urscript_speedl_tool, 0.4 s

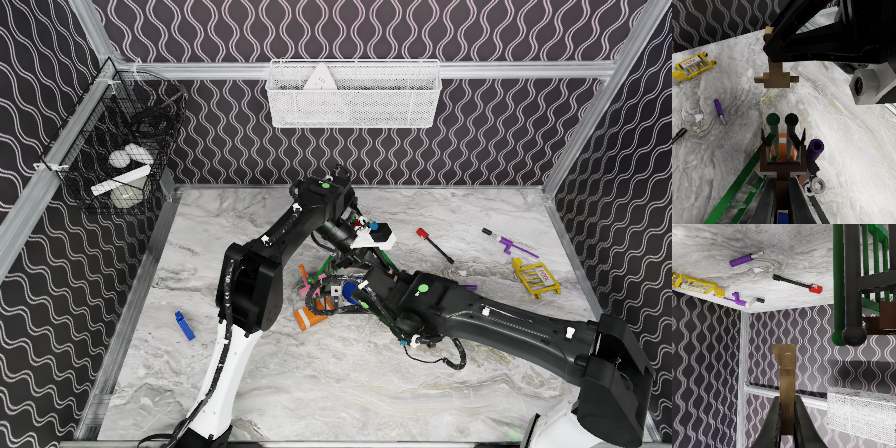R 185 690 423, 41 49 77, -89 1 46, 9. L 96 733 470, 76 51 -41, -48 0 -88, 9. Camera 891, -1 78 63, 100 1 0

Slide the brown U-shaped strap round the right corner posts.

speedl(in_tool([0.013, 0.015, -0.002, 0.04, 0.02, 0.05]), a=5) # right
rq_move(255) # right
speedl(in_tool([0.006, -0.006, 0.024, -0.02, 0.01, 0.03]), a=5) # left
rq_move(255) # left
